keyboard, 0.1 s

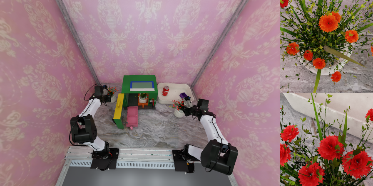R 370 728 418, -26 72 65, 93 1 37, 18. L -303 740 539, 2 77 64, 100 0 -2, 49. Camera 889, 0 78 63, 100 0 0

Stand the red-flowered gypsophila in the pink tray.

R> a13 r4 s4 q2 x14
